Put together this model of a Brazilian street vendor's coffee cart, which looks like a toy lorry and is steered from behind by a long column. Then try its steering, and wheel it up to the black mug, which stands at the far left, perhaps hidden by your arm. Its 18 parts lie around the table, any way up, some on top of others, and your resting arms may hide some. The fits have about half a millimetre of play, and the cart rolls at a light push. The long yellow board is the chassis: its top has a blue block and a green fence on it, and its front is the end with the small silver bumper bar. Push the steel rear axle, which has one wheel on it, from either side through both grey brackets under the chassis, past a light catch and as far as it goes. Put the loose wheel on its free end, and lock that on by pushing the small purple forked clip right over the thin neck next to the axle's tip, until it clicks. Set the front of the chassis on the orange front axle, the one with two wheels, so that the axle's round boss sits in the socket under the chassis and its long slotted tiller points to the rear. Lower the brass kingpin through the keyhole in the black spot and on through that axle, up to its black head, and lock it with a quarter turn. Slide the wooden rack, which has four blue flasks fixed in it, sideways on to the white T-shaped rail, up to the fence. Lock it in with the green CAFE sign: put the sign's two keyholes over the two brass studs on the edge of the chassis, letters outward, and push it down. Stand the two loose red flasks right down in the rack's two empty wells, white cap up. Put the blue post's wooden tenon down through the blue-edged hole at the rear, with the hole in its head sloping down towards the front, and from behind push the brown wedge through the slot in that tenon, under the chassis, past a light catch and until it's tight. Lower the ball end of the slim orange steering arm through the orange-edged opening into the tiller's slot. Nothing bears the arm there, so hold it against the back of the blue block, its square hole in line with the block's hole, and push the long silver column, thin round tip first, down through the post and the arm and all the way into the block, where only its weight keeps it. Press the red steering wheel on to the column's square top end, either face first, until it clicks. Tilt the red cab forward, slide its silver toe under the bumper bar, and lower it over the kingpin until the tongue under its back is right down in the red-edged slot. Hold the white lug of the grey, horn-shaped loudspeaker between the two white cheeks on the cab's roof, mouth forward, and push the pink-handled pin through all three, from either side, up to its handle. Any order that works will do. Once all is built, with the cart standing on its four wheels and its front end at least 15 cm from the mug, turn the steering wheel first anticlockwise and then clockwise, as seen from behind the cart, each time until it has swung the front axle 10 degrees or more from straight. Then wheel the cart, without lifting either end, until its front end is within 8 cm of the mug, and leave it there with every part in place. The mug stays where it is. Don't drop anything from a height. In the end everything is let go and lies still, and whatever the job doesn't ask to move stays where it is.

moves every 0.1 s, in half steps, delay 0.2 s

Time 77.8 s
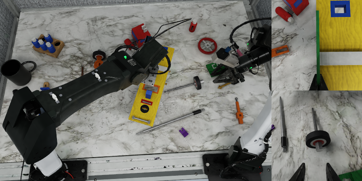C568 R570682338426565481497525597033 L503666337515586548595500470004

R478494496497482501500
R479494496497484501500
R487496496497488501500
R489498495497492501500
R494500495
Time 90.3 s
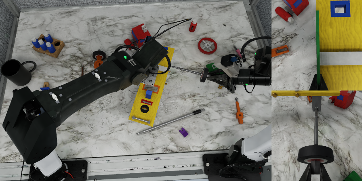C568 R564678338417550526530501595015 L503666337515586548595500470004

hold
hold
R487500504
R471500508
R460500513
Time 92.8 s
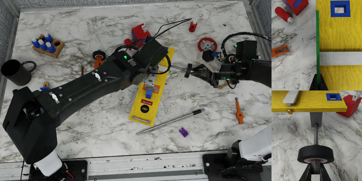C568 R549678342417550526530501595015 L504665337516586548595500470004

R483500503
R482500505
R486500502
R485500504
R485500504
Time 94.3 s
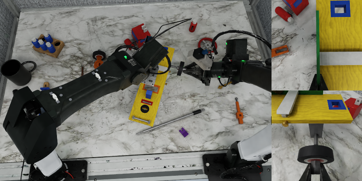C568 R542678345418550526530500595015 L504666337515587548595500470004

R484500505
R481500506
R482500505
R481500506
R479500505
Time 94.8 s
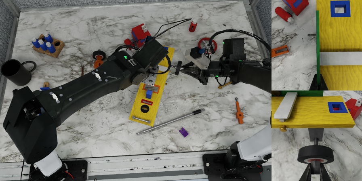C568 R539678346418551526531500595015 L504666337515586548595500470004

R479500505
R475502505
R471500508 L504500497
R474500507 L504500496
R471498508 L508498497
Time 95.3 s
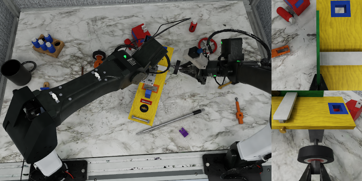C568 R538678346418551527531499595014 L502666338514587548596501471004

R469496509 L511498496
R471496510 L512498495
R468494511 L515498496
R465492512 L518498495501504494497
R468490511 L521498495501504494497
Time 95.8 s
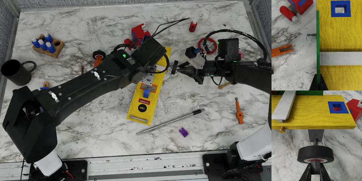C568 R536679347418551527531500595014 L501666338512587548596503471004

R464488513 L523496494501504494497
R500500500500500500490 L525496495500504491497
R500500500 L525496495500504491497
L527496495501506489497
L527496495501504489497
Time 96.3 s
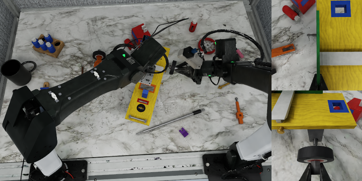C568 R535680347419552526531500595014 L500666338510587548596504472004

R505496498501500498490 L527496495500504491497
R511494496499502497490 L525496495500504491497
R516492495500502496490 L517496497501504494497
R520490496501504494490 L498494504
R521490497504502493490 L493494505
R521490497504502493490 L490494506
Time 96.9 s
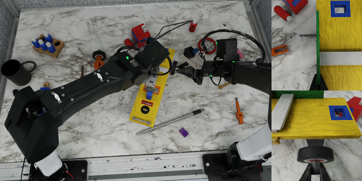C568 R536679346420553527532501595014 L505666336515587547595500469004

R516492499503502495490 L488496505
R511494501 L487496503
R508496502 L485496504
R508496502 L485496504
R507496504 L485496504
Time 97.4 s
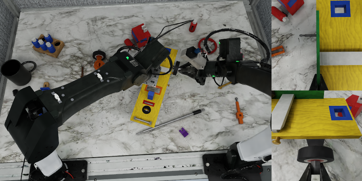C568 R538679345421555527533501594014 L506666336518587547595498468004

R507496504 L485496504
R505498503 L485496504
R504498502 L486498502
L486498502
L486498502
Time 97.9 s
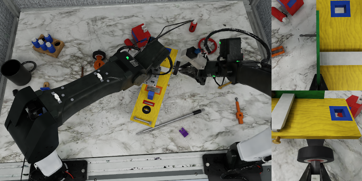C568 R538678345422555528533499594014 L506666336518587547594498467004

L486500502
L486500502
L486500502
L486500502
L486500502
L487500503
L487500503
L487502503
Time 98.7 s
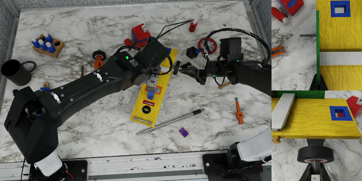C568 R538678345421555528532499595014 L506665336518587547594498467004

L488502501
R500500500 L488502501
R497498501497500501490 L495502502
R496498500 L505506498
R495498502495502502490 L509506500
R490498502 L509506500
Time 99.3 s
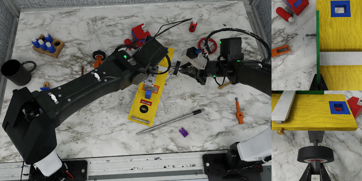C568 R538678345421555527532499595014 L503665337515587548595501469004

R487498504 L509506500
R481498506 L507506499
R478498509 L507506499
R479498510 L507506499
R474498512 L509506500
R469500513 L510506498
R469498513 L510506498
